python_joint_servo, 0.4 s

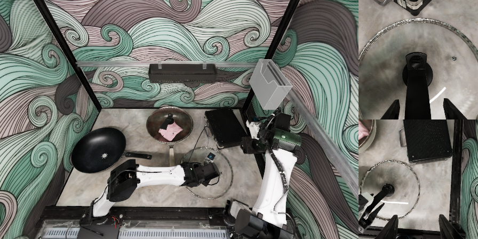R joints -24 67 86 -82 -13 -25, 229 -366 296, 49 4 -87, 7 -100 0, 54. L joints -77 125 97 -32 -23 -33, 196 -194 86, 50 -35 -79, -59 -81 -2, 55. Camera -128 -71 880, 65 1 -76, 1 -100 -1
right.servo_j([-0.412, 1.175, 1.496, -1.432, -0.232, -0.444])
right.gripper.move(0.054)
left.servo_j([-1.335, 2.185, 1.695, -0.553, -0.409, -0.577])
left.gripper.move(0.055)

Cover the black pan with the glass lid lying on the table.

left.servo_j([-1.318, 2.211, 1.684, -0.491, -0.399, -0.551])
